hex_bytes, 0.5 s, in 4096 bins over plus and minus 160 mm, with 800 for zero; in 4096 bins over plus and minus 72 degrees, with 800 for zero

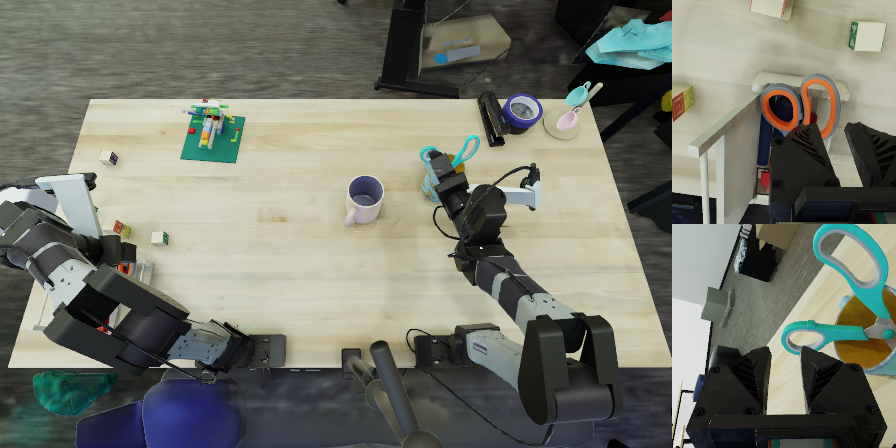R 226 692 424, -19 23 95, 48 87 -12, 27. L -482 755 208, -8 98 17, 99 7 12, 24. Camera 863, 0 93 36, 100 0 0

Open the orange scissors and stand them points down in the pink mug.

8217CD5CF81A81180AB51800800800800800800C07
